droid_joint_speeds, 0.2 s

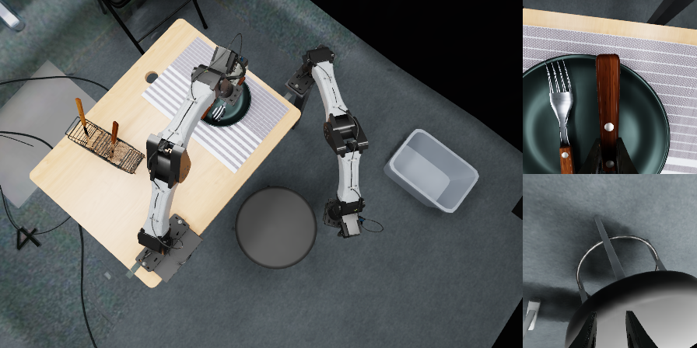R joints 141 170 130 -44 10 -65, -399 -45 466, 2 21 -98, -43 88 18, 28. L joints -74 143 132 -62 3 10, 147 -132 708, 3 -29 -96, -99 -11 0, 14. Camera -208 137 1712, 10 -12 -99, -77 -64 0

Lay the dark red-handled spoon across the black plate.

[0.00, 0.00, 0.00, 0.00, 0.00, 0.00, 0.69, 0.00, 0.00, -0.01, 0.00, 0.02, -0.01, 1.00]
